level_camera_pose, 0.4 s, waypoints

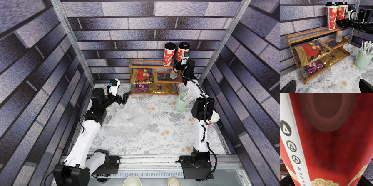R 343 561 824, -4 1 100, 100 0 4, 86. L -101 528 464, 61 13 78, 79 0 -61, 95. Camera 899, 0 77 64, 100 0 0
R586640456496501600600500504086 L475632366561513578579500439095

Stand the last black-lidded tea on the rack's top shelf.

R587629426496505600600500504086 L475632366561513578579500438095
